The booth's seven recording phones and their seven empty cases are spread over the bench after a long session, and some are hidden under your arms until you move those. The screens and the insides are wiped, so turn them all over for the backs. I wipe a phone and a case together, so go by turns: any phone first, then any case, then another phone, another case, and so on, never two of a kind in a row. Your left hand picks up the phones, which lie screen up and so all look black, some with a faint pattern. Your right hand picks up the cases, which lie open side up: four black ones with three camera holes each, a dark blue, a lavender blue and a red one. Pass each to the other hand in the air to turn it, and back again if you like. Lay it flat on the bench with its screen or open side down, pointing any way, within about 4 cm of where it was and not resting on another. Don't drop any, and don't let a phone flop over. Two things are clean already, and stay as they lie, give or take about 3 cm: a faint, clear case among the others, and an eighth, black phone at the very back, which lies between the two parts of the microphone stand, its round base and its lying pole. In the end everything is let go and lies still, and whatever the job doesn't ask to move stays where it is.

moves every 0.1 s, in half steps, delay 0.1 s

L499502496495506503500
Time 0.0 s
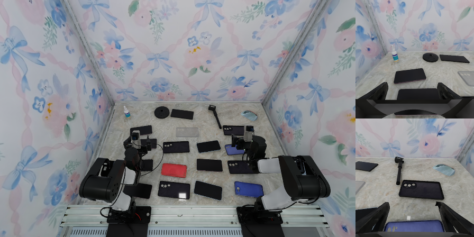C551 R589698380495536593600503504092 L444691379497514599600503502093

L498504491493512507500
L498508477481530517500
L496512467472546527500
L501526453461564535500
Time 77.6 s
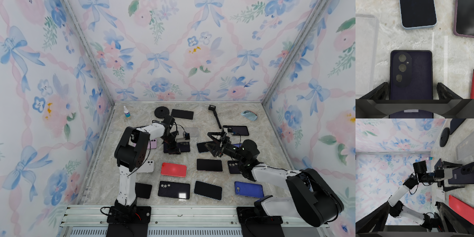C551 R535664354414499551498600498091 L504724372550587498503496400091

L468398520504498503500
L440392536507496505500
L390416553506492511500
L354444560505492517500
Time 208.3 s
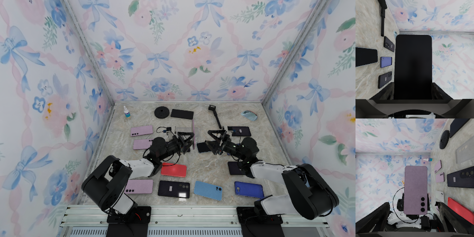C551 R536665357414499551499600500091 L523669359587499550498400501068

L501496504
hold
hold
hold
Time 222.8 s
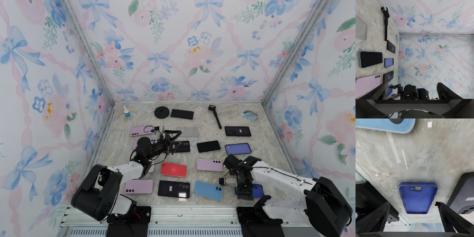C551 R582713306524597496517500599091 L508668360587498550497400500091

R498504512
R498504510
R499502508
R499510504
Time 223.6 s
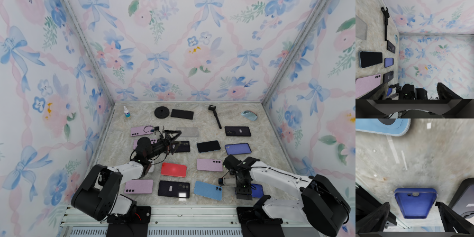C551 R582716307523597496516500599091 L508668360587498550497400500091

R495512507
R495504507
R497502504
hold
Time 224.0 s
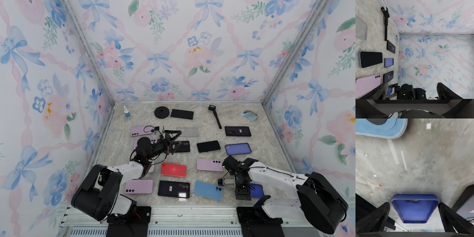C551 R581718307523597497516500599091 L508668360587498550497400500091

hold
R498500502500500500460
R498500502500500500460
R497500504502500500460
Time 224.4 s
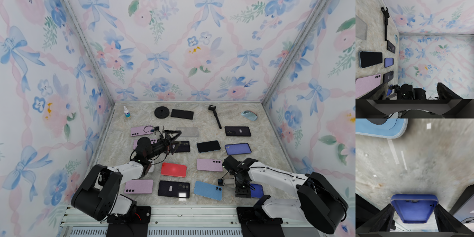C551 R581718307523597497516500599071 L508668360587498550497400500091

R497500504502500500460
R497500504502500500460
R498500502500500500460
R498486502 L497500504500510500500
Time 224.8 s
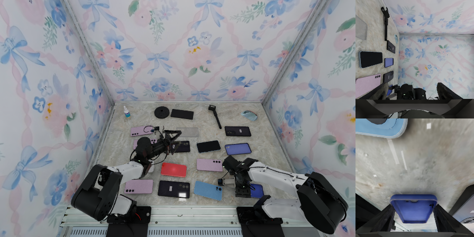C551 R581718307523597497516500599070 L508668360587498550497400500091

R498470502 L494500509500520502500
R497432504502502502490 L488500520500538502500
R495396505 L483502523501554504500
R477394516508516512490 L490506510499552504500
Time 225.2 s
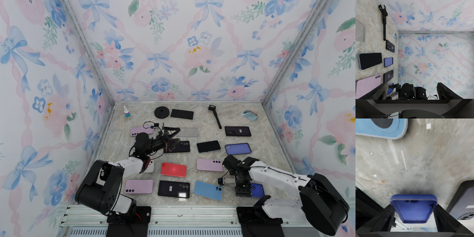C551 R581714308522597498516498599070 L506667364590497543497400500091

R466410518507530518490 L498508489497544504500
R443442532508550532490 L505512472495532503500
R419460552512568545490 L504514476493522503500
R397466572514578558490 L498516487494512501500
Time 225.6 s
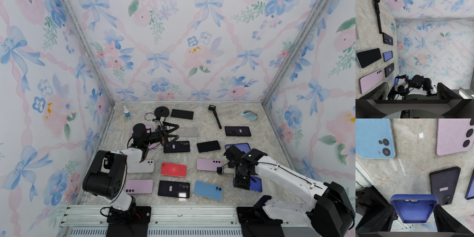C551 R574702314512599504529493595070 L506665365597497526498400498091

R381464590516582568490 L497516493494506501500
R375452603517580574490 L496514497494504501500
R374442608515580580490 L496510497
R375434611513574582490 L496508497
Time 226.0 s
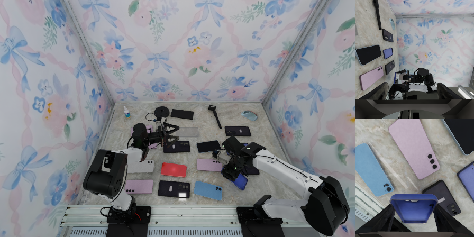C551 R560699326488599510564500577070 L506666363597498522498400499091

R377428611510572585490 L498508500
R381420612506564587490 L498506498
R385412613503560590490 L500506500
R391404612501554592490 L500504500
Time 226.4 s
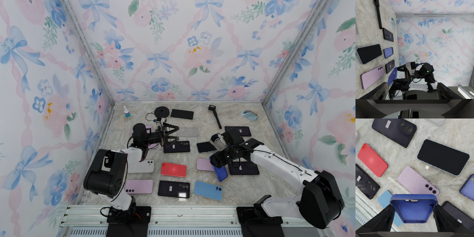C551 R544693342459588524584527548070 L506667363598498522498400499091

R396396607499548591490 L500504500
R403392602497540593490
R410388597497534593490
R420388589497526591490
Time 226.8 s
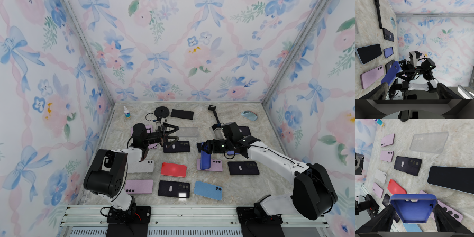C551 R534686354439572532579555527070 L506667363598498522498400500091

R428388580495520589490
R437394565494512586490
R447402555490506584490
R458412539489498579490
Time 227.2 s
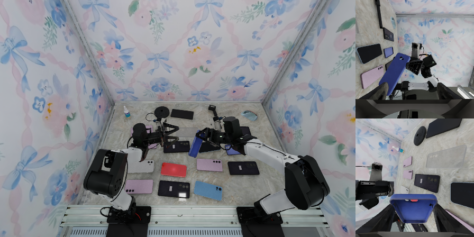C551 R527677366421548538556582512070 L506667363598498522498400501091

R466418530489492577490
R472422517491484571490
R478426510491480568490
R486430499495478560490
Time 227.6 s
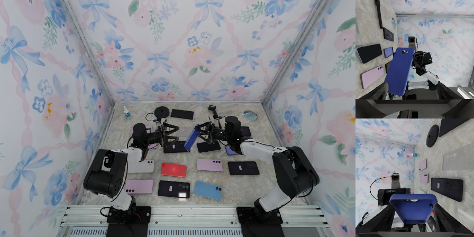C551 R524673372410525536527596501070 L506667363598498522498400501091

R491436492498476553490
R494442487503478539490
R495446485507482528490
R497450485511486518490
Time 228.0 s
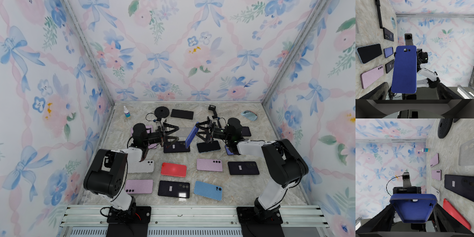C551 R524670373404507528506600494070 L506667363598498522498400501091

R498460489510490512490
R499472494509494508490
R499478496509496506490
R499482496507496505490
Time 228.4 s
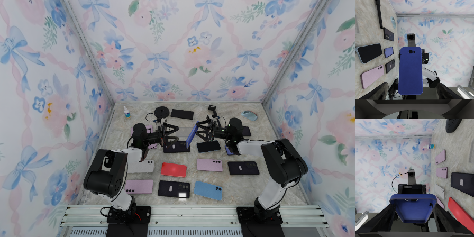C551 R524666372403502525501600495070 L506667363598498522498400501091

R500486498506498503490
R500494500
hold
hold
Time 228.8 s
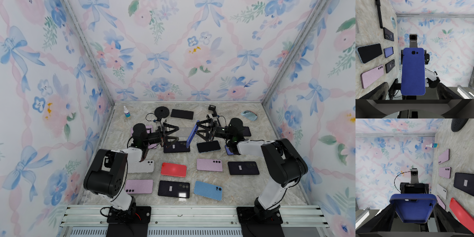C551 R524664371403499523499600498070 L506667363598498522498400501091

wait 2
L511500494
L523500488
L541500477500498500500
L559496470
L550490475
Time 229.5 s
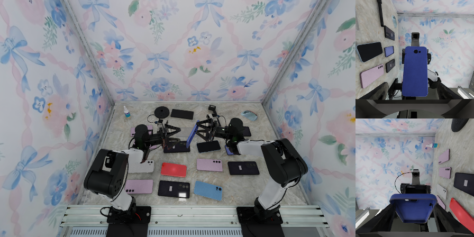C551 R524664371403499523499600498070 L509669361598500521499400503091

L529480487507494497500
L510476500509492498500
L502476500509494498500
L500474500509496498500
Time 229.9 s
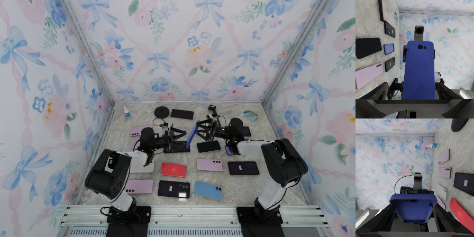C551 R524664371403499523499600498070 L514671358598501522500400505091

L500474498509498498500
L501474496509498498500
L501476496509500498500
L512480492507500497500
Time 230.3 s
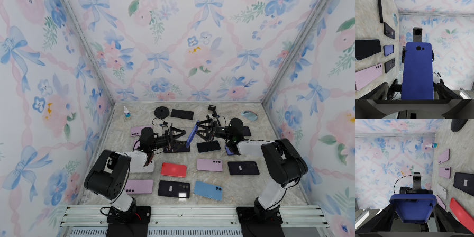C551 R524665371403500523499600498070 L514670359597500523499400503091

L523490488
L531494486
L533496486
L522496494
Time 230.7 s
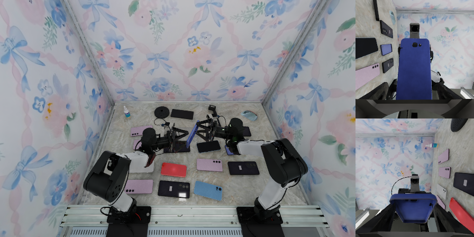C551 R524665371403500523499600498070 L518668356598499522499400502091

L511496498
L502496502
L500496502
L500496500
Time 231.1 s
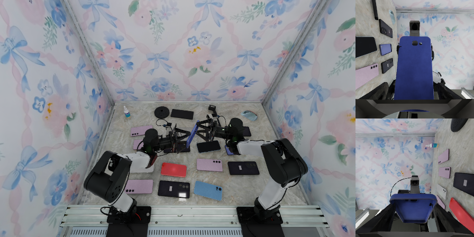C551 R524665371403500523499600498070 L519668356597499523499400502091

L500496498
L500496498
L500496498
L502496500
L502496500
hold
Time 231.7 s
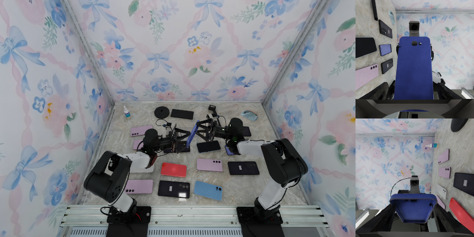C551 R524665371403500523499600498070 L519668356597499523499400501091

hold
hold
L500500500500500500460
L500500500500500500460
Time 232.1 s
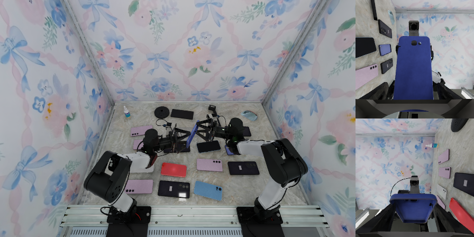C551 R524665371403500523499600498070 L519668356597499523498400501082

L500500500500500500460
L500500500500500500460
L500500500500500500460
L500500500500500500460
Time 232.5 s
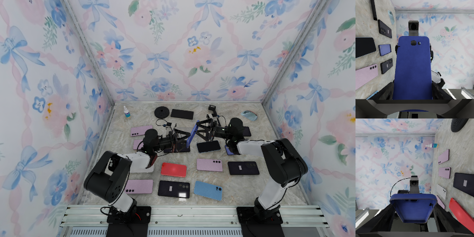C551 R524665371403500523499600498070 L519668356597499523498400501070

R500498500500500500523
R500498500500500500523
R507498495500500500520
R514498492
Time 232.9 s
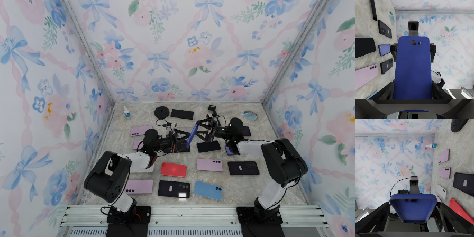C551 R524665371403500523499600498091 L519668356597499523498400501070

R541500479
R564500463
R587484461500502500500 L502502498502500502490
R591458468506504503500 L507504497504502503490
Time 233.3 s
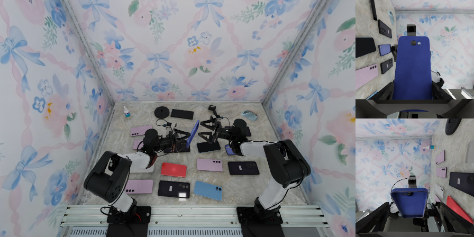C551 R532667370404501527500600496091 L520668356597499523498400501070

R593420495506512503500 L528516483519510510490
R593404513502518500500 L549526468532520516490
R588400519496520499500 L583546450552532528490
R581396521496520501500 L604562442566540537490
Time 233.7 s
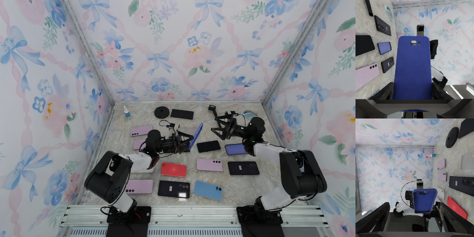C551 R549652373407498537499600502091 L526670350599501515503401489070

R553430508492514500500 L616576436577546543490
R531464498488508500500 L616588434583546546490
R512492492487502502500 L614596434586546549490
R504498491490500500500 L612604434588546551490
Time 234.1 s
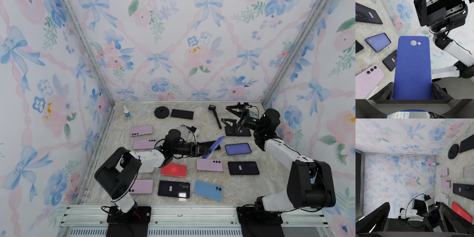C551 R556642375410498543499600502091 L544676339599515495511412454070

R502494490 L608606435588548551490
R500492490 L604610436588548553490
R500488490 L599612437587548555490
R500486490 L595614437587548555490
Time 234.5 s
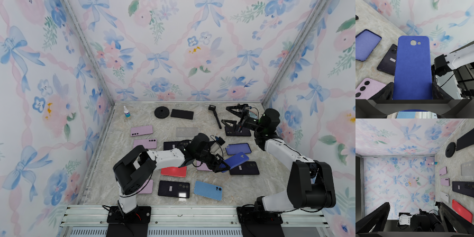C551 R556644375410500544499600497091 L565688326590540482509443418070

R500486490 L588612441585546555490
R501490494 L579612448581544554490
R500496498 L549618467564534547490
L525624484549526540490
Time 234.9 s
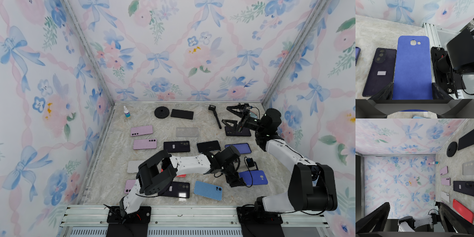C551 R556642374410499543499600498091 L586701313574566485491487401070

L494624501531514530490
L487614514518506522490
L487584514510502514490
L490566508504502509490
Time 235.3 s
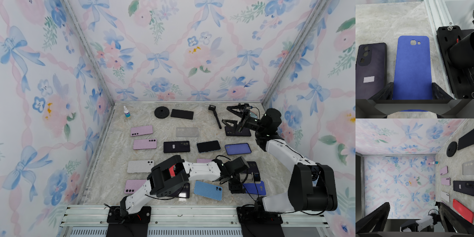C551 R556642374410500543499600498091 L585714312566575489486497401070

L493552507501502506490
L493546507
L491542504
L491540502499502506490
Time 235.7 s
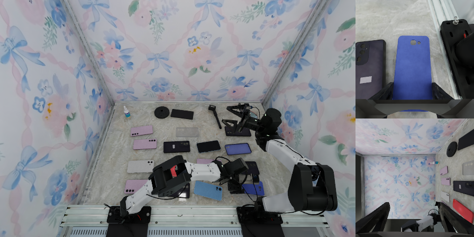C551 R556642374410499543499600498091 L585717312566575490486499401070

L489540502499502508490
L489540502499502508490
L489540502499502508490
L489536502499500508490
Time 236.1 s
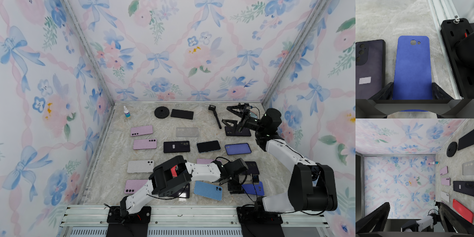C551 R556642374410499543499600499091 L585719312565575490485499401070

L491522502
L495506505
L497500506
L497500504
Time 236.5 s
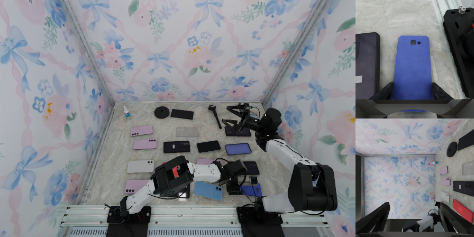C551 R556642374410499543499600499091 L584722312563577489485499401070

hold
hold
hold
hold
L498500500498500500518
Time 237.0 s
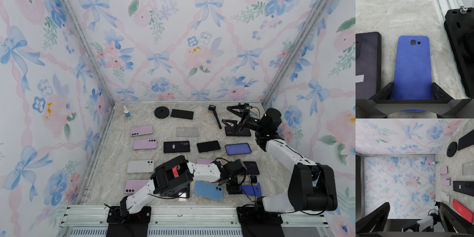C551 R556642374410499543499600499091 L584722313563577490485499401070

L498500500498500500518
L498492498500500500517
L498482498
L498450502
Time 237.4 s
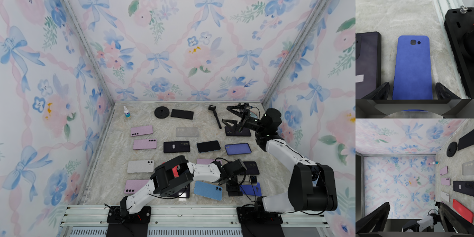C551 R556642374410499543499600499091 L584722313563577490485499401087

L497414504
L484394532500496498505
L469382557500492498505
L440396601502486498500
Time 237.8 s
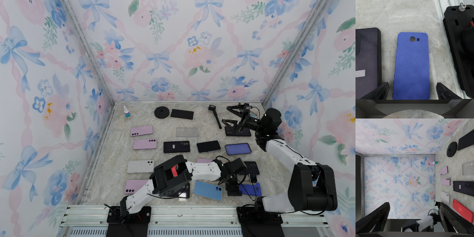C551 R556642374410499543499600499091 L581719314559580489487496401090

L417422627502482500500
L401448638501480504500
L391468634500482508500
L389476626500484510500
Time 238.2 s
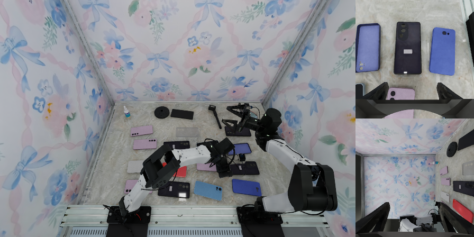C551 R556642374410499543499600499091 L568711338558581499501498400091

L392474620500486510500
L399466617500488508500
L406458619501488506500
L433458595504492503500
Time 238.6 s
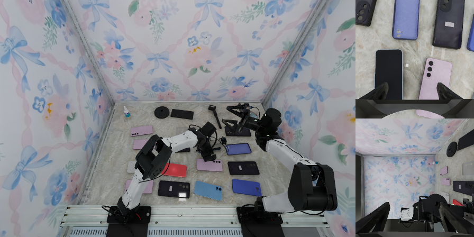C551 R556642374410500543499600498091 L548713361551586505515497401091

L451474568502496502500
L475496524
L494506497493506503500
L506502489496508501500
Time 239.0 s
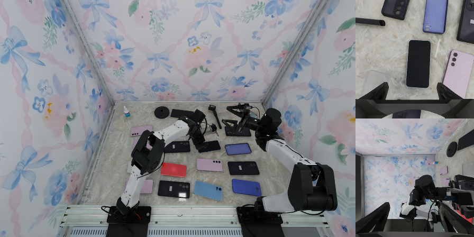C551 R556642374410500543499600498091 L538709374549587511521500402091

L512492492498506498500
L513488494499506496500
L513486496499504496500
L513488496499504496500
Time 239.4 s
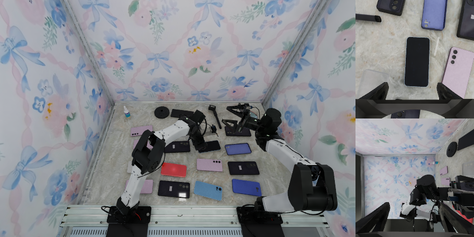C551 R556642374410500543499600498091 L538709374548587509520499402091

L509494496
L505502493
L503504494
L503504496
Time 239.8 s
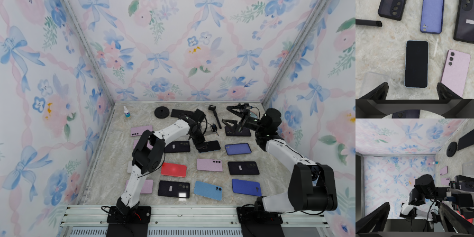C551 R556642374410500543499600498091 L539708373550587508519498402091

L500502498
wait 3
L506512499
L512526500
L523550498500502500500
